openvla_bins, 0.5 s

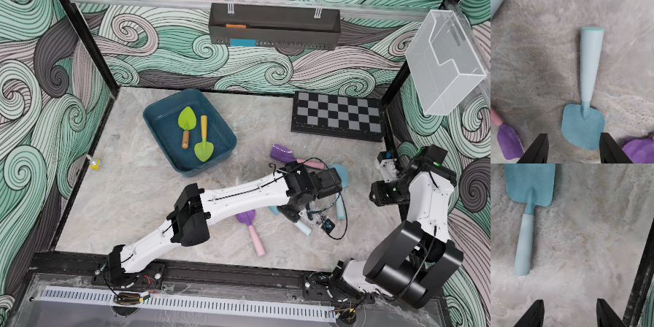R 399 97 826, -4 28 96, 99 -9 7, 46. L 150 130 834, 12 33 94, -66 73 -17, 44. Camera 893, 1 -50 -87

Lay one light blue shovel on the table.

128 128 128 128 128 128 126 131 138 136 127 131 134 125
